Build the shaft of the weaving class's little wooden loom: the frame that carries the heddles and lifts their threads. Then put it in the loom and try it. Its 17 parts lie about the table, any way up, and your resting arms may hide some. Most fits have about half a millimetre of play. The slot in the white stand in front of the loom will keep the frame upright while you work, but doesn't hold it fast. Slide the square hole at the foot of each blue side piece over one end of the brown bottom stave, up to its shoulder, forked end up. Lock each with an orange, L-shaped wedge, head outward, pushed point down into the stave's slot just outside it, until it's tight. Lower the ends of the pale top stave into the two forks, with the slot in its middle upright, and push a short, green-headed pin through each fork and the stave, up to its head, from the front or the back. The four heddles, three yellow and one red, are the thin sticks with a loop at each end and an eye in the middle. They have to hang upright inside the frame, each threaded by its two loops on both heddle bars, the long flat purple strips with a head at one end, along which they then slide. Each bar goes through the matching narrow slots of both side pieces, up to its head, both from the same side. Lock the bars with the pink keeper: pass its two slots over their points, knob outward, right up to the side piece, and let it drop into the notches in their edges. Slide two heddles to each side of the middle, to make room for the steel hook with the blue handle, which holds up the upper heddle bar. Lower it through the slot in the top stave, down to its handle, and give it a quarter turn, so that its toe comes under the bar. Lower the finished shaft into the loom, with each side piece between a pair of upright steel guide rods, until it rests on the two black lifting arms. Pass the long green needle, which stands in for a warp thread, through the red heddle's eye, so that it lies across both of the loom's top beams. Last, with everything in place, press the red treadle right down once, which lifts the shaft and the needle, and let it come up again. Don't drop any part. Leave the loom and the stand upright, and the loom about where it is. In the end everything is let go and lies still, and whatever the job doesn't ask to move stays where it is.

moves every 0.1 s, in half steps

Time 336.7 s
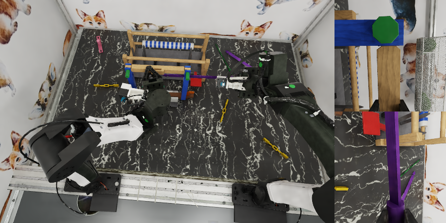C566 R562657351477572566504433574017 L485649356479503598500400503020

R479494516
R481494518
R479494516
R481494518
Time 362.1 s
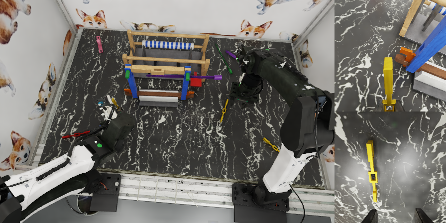C566 R570685336497599485595498469039 L456678331493549587594475522012

R447514536498520507500 L562432563545518516490
R465516520498514504500 L565436561548518519490
R480518503497508502500 L564434557549518520490
R491512495496504501500 L559426553552516518490
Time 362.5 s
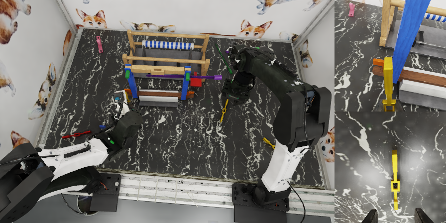C566 R564687340494599487593501463039 L465678338498538592599488507012

R497508490494502499500 L551424546552514515490
R497506487493500501500 L536428533543508507490
R496506485492500499500 L529426528542504502490
R498506484492500499500 L526426523540502502490
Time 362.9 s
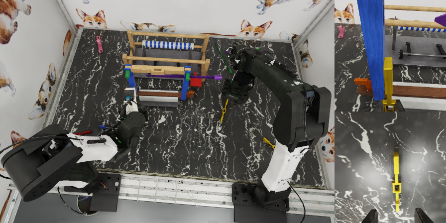C566 R564687341493599487592501462039 L472675343502525597600497499012

R498506484492500499500 L524438522537502502490
R499506486492500499500 L520438520533502500490
R499506486492498499500 L514442522529500495490
R499506486492498499500 L510448520525500493490
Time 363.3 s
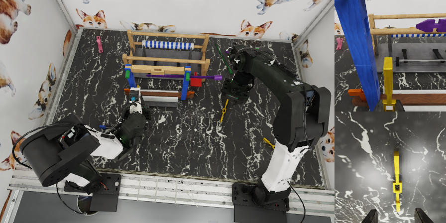C566 R564687341494599487592501461039 L474674344504518598600503496012

R499506486492498499500 L507458522519498492490
R499506486493498501500 L508462524519500492490
R499504486493498501500 L507460522518500491490
R499504486493498501500 L506460518515500491490
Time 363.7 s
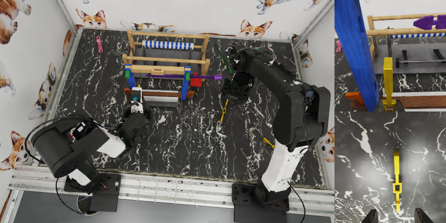C566 R564688341494599487592501462039 L474675346503516599600505496012

R500504487493500501500 L508454514517500489490
R500504487493500501500 L508456514516500488490
R502504486493500501500 L507456512514500489490
R502504486493498501500 L507460512514500489490
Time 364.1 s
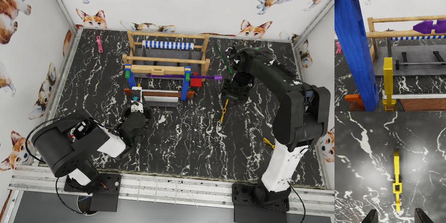C566 R564688341494599487592501462039 L475674346503515599600504496012

R502504486493498501500 L506462511513500490490
R502504486494498499500 L506460511513500490490
R502504486494500499500 L506462511513500490490
R500504487493500501500 L506462511513500490490
R500500490 L506462511513500490490
R500500490 L506462511513500490490
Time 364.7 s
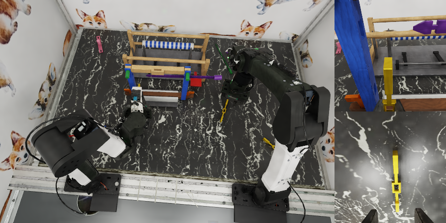C566 R564688340494599486592501462039 L475674346503515599600504496012

R500500490 L506462511513500490490
R500500490 L505464509513500490490
R500500490 L503472508509500493490
R500500490 L502480503506500495490
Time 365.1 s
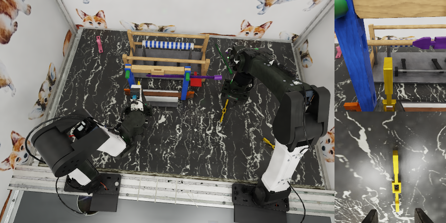C566 R564688340494599486592501462039 L475671347503511599600501496012

R501500492 L501486502
R501500492 L501490502
R501498494 L501490502
R500498497 L501490502
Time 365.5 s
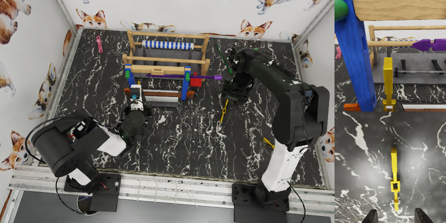C566 R564688339494599484592500461039 L475670347503511599600501496012

L501490502
L501490502
L500492500
L500492500
L500492500
L500492500
L500492500
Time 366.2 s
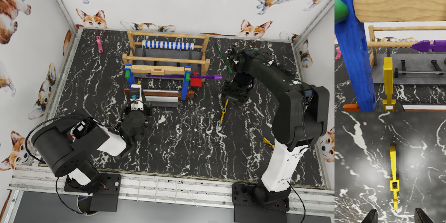C566 R564688339494598484592500461039 L475670348503510599600501496012

L500492500
L500492500
L500492500
L500494500
L500494500
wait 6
L500502500
R501508502 L502500506
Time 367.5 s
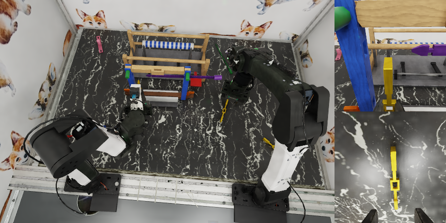C566 R564688339494598484592500461039 L475669348504510599600500496012

R500518503503500500500 L503500510502502499490
R497530502 L505498519
R497542500 L504502525503504500490
R496552495 L506512528498504504490
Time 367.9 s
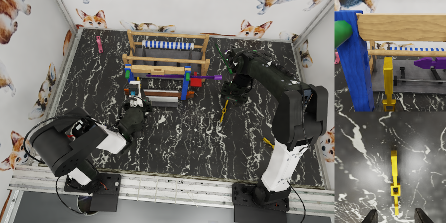C566 R564691339493599484592500461039 L475667351504507600600498496012

R496552495 L508522527495504506490
R494544499 L509522521493504508490
R495536496 L514520515494502505490
R495530496502500499500 L516522508494500505490
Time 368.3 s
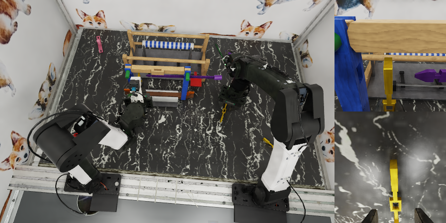C566 R564697338494599484592500462039 L476666354504506600600498496012

R495528491 L518522504494498505490
R497522492 L514522502494498505490
R498518491 L516522501494498505490
R499514493 L516522501494500505490
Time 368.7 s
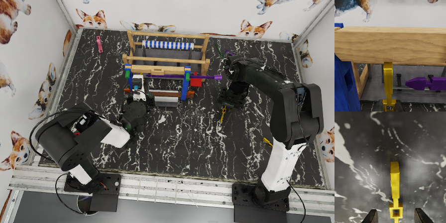C566 R563699337494598484593500462039 L479665355505505600600497495012

R499510496 L514524502494500505490
R499510496500500500494 L508526501494498505490
R499508496500500500494 L506526498494498505490
R498508494 L505526496494498505490
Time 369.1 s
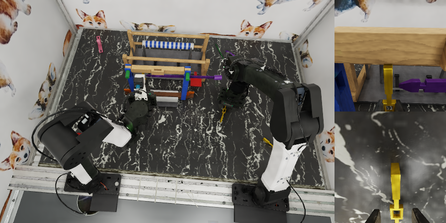C566 R563699338494599484593500462033 L480665356505505600600497495012

R498508494 L502524496494498505490
R499508493 L500524497494498505490
R501508494 L500524497494498505490
R501508494499500498494 L500524497494498505490
R499508493499500498494 L500524497494498505490
R498508494 L500524497494498505490
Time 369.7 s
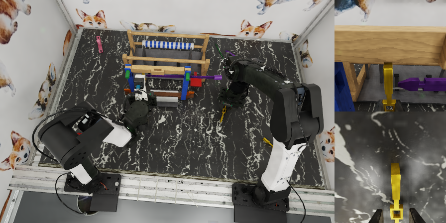C566 R563699338494599484593500462028 L480666356505506600600498495012

R498508494 L500522497494498505490
R498508494 L500516497495498504490
R501508494 L500510500
R499508496500502500494 L500506500
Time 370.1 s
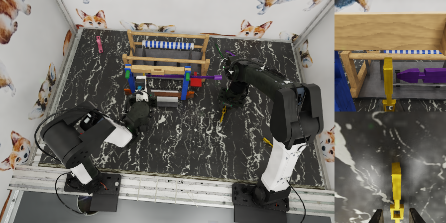C566 R563699337494599484593500463026 L480668355505508600600500495012

R501508494500502500494 L500504500
R501508494
R501508494
R499506496
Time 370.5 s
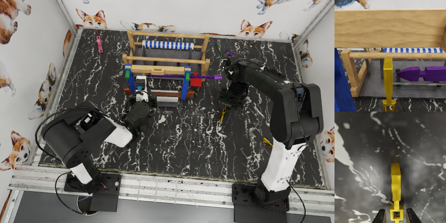C566 R563700337494599484593500463022 L480668355504508600600500496012

R499506496
R499506496499500498478
R499506496499500498478
R499504496500502500488
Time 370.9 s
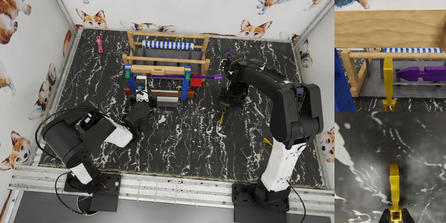C566 R563700337494599484593500462012 L480668355504508600600500496012

R499504496500502500488
R499504496500502500488
R501506494
R501506494
R502504496
R500504497
R500504497
R502504496
R502504496
R499504496
R501506494
R502504496
R502504496
R500504497
R500504497
R502504496
R502504496
R500504497
R499504496
R502504496
R500504497
R499504496
R502504496
R502504496
R502504496
R499504496
R502504496
R502504496
R501504494
R500504497
R499504496
R502504496
R502504496 L503502500
R501504494 L507502499
R500504497 L512500499
R500504497 L514498499
R502504496 L514498499
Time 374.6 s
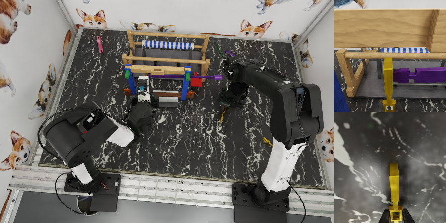C566 R563700337494599484593500462013 L482668355505508600600500495012

R502504496 L513500500
R500504497 L507502499
R500504497 L506502501
R500504497 L507502499
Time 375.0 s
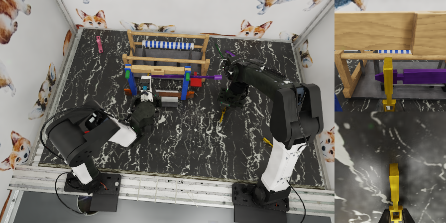C566 R563700337494599484593500462013 L484668355505507600600500495012

R500504497 L504502499
R500504497
R502504496 L497504500
R500504497 L497504500
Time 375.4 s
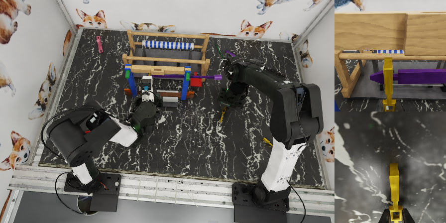C566 R563700337494599484593500462013 L485668355505508600600500495012

R499504496 L497502500
R502504496
R502506496
R502504496
R501504494
R502504496
R500490503503500500490 L500500500
R499474511506500501490 L500500500
R499468508 L507502499
R498460507 L514502499498498501490
R499450506 L524504499
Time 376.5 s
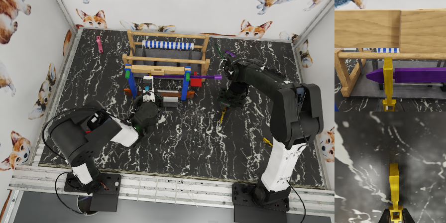C566 R563699337494598484593500462013 L487668355504508600600500496012

R499442506 L529504498
R498430504506500501490 L533508497
R497422502 L536508497497496502490
R493412498504500505490 L539506498
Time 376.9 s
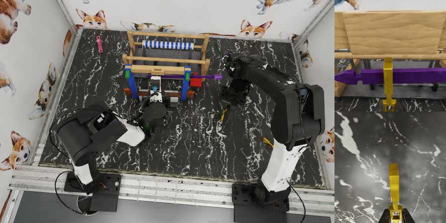C566 R563694337494598483593499462013 L493668355504508600600499496012

R490408487502500509490 L540504499
R486408475499500511490 L539508498498494504490
R487410467496500511490 L539508498498494504490
R488410461496500511490 L539510498498496504490
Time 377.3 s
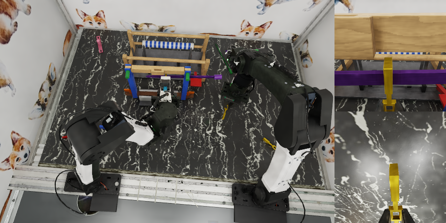C566 R562685335490598482592502461013 L501667354503508600600499497012

R489412463497500510490 L536508497
R489428470498500507490 L523508497
R499444493503500500490 L519508498
R509460511505498494490 L517508499
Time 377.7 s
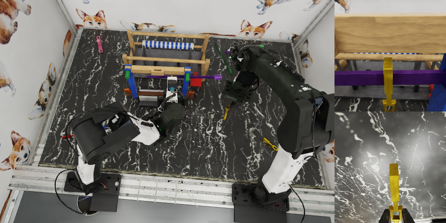C566 R561678332488597480592504461013 L506667354503508600600500497012

R516468521508498491490 L518508501
R519478521507498489490 L517508499
R519488515503498488490 L512508499
R517492512500500490490 L512508499
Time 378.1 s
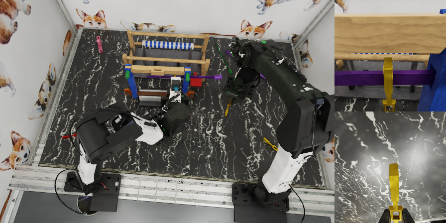C566 R562676335491598483592502462013 L508667354502508600600500498012

R513494513501500492490 L514508499
R511492514 L520506500498500501490
R511492514 L520506500
R509490511 L513506500
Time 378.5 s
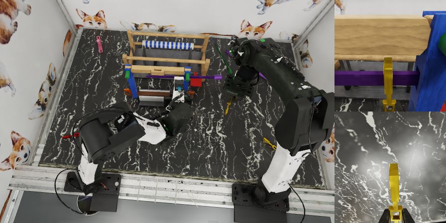C566 R562676337492598484593501462013 L511667354503508600600499497012

R509492505 L504508499
R510490503 L500510500
R510490503 L500508500
R510490503 L500508500
R510490503 L500508500
R510490503 L500508500
R510490503 L500508500
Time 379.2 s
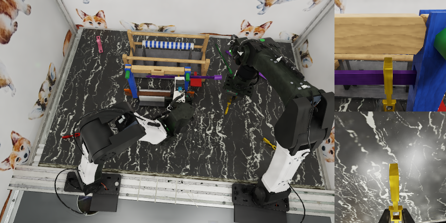C566 R562676337492598483593501462013 L512667354502508600600500498012

R510490503 L500506500
R510490503 L500504500
R510490503
R508492504
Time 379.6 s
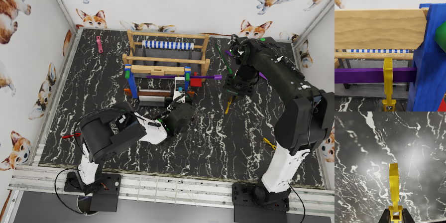C566 R562675337493598484593500462013 L512668354502509600600500498012

R505494504
R503498500
hold
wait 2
L500500500502502499514
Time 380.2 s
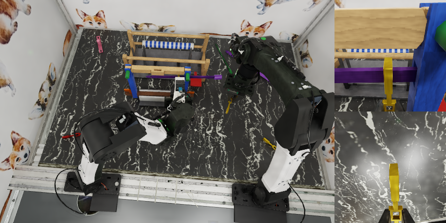C566 R563675337494598484593500462013 L512668354502509600600500498013

L500500500502502499508
L500500500502502499506
hold
hold
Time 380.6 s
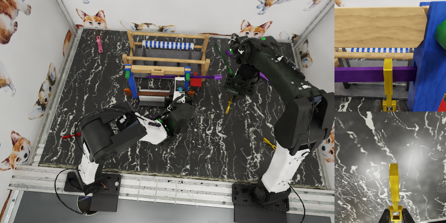C566 R563675337494598484593500462013 L512668354502508600600500498020

hold
hold
L495500496
L491498495497500502500
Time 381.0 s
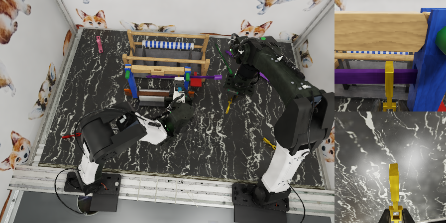C566 R563675337494598484593500462013 L511668354502508600600499498020

L490496487
L491490482
L494486472499498498500
L494480466
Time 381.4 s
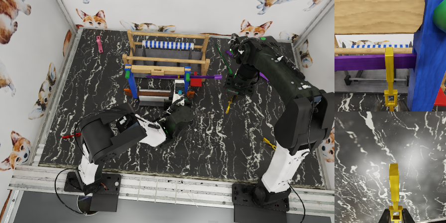C566 R563675337494598484593500462013 L511670351504509599600502496020

L494472459502496499500
L492472453500496503500
L498454446497504512518
L505440438496510521518
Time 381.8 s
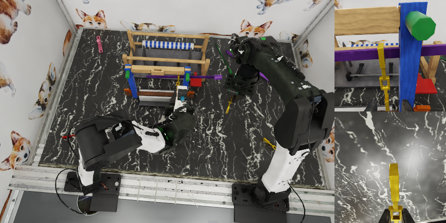C566 R563675337494598484593500462013 L513666344507510599600504493032

L502444450496508521510
L501448456497510522500
L502456460495510526500
L507448457496514528500
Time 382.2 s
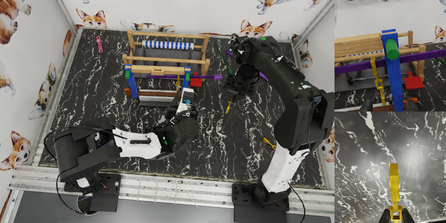C566 R563675337494598484593500462013 L516658336513512598598512485037

L512436453497518525500
R496496498503500500490 L504428446496520528500
R495494496 L497426441496522531500
R494492495504498502490 L492430441496522531500
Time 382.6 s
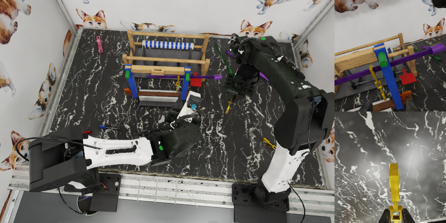C566 R563675337494598484593500462013 L517648328522515596594523475037

R489488496507498499490 L480434442496522534500
R485486497512496499490 L472440441497524538500
R483484498513494500490 L469452451497520535500
R477476500519492498490 L457458460496520541500
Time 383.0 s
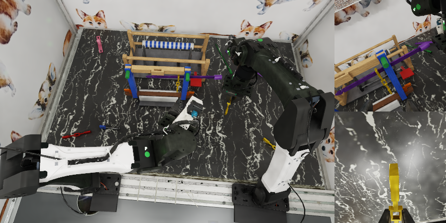C566 R561676336495599484593499464013 L514640319531520593587535464037

R474468502524490499490 L445468469497520548500
R464458500530486497490 L431478486497516555500
R457454500538484496490 L420484499496514556500
R454450500540484497490 L420498511495510559500
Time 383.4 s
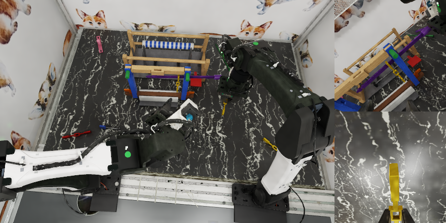C566 R556672335499600494596499472013 L505637317532528590573553457037

R454450500539484498490 L418510518494508561500
R456450502540486499490 L419518520491508560500
R456454499538486501490 L419520520490506559500
R455452494540486502490 L419520523487506555500
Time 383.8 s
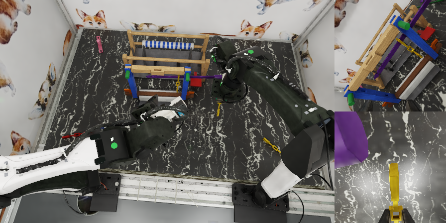C566 R549667332501600508598501482013 L493641322523540589554571454037

R454448496542486502490 L419522523486504554500
R449440494546486504490 L416524522484504551500
R447436490551484506490 L418526521481504550500
R460448498539490508490 L442512510486504534500
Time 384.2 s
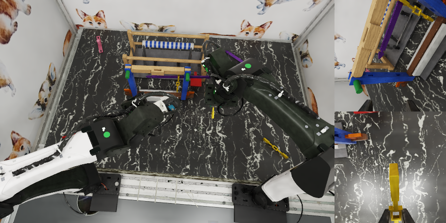C566 R542660328499597524600503493013 L481647327509552585535578448037

R468452502536494510490 L455508504487506525500
R472456506533496510490 L461506502488504520500
R467458500535494509490 L459508506486502521500
R459450493537492512490 L453510508487500523500
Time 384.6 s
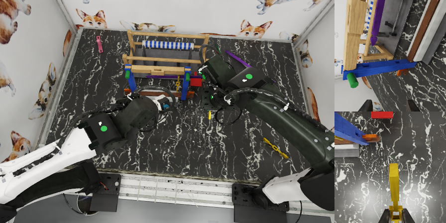C566 R538657326497594534600504498013 L475651329503559581524578442037

R451442495542490515490 L443520511481500528500
R445436495546488517490 L430528511476500531500
R450440501543490517490 L438526508477500526500
R448440508546492517490 L437528501474502525500
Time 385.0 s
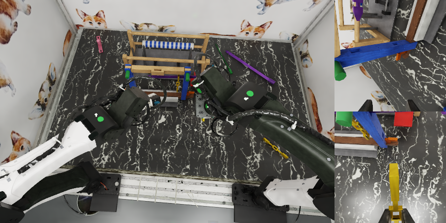C566 R530652322490588547599507508013 L465656332492567574516574435037

R444440513548492519490 L435534498471502525500
R444442513545492518490 L435534498472500522500
R434444519546492517490 L433540492469500522500
R428446525548494516490 L429544487465500520500
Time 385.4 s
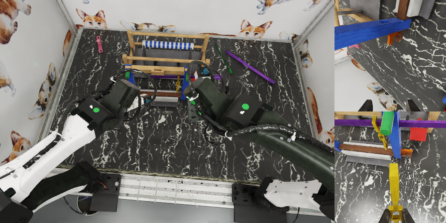C566 R522648322484579559598509515013 L455662333483574565510566426037

R428452525547494514490 L432544484466500519500
R419456533547496514490 L429546477462502517500
R412460540549500515490 L428548472460502513500
R415464541547500514490 L431544470460502511500
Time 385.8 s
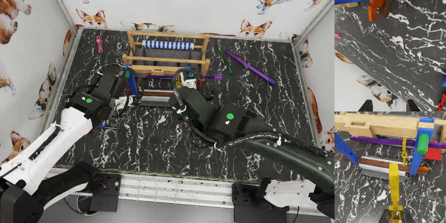C566 R511646324480567571598507521013 L443668333475582552509555417037

R413460542547504514490 L436544463461502508500
R413454547546506517490 L441542460462504504500
R406450552549508518490 L438542457460502501500
R426444542542508521490 L457532460467502500500
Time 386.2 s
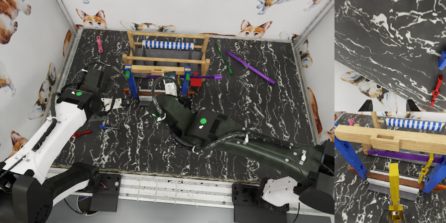C566 R499648329481555581598503522013 L432673331471588537510542410037

R429450542542510521490 L460532455466504496500
R431462541540512519490 L459532451465502494500
R420478547541514517490 L449536444463500491500
R421500541538516513490 L448538436460500488500
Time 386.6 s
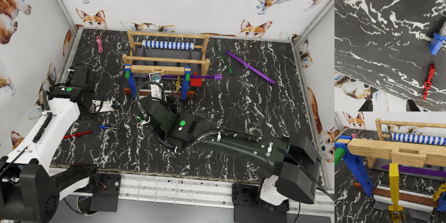C566 R489652335484544588598500518013 L424678327472593525513529405037

R427504536539518515490 L456538430461502482500
R432502533541520517490 L462536428461502479500
R440504527539520518490 L471536426463502475500
R449504522538520519490 L478532429466502473500
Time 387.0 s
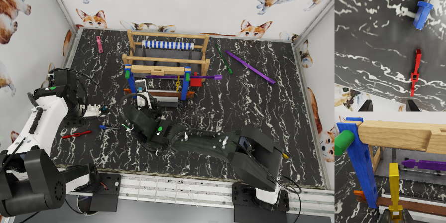C566 R480663339491532594599494511013 L415683321479597510519515403037

R459500516533518520490 L486526433471502472500
R467490510529516521490 L496520440476504476500
R478480514523514520490 L503516452481504479500
R485474517519512518490 L505514461485502484500
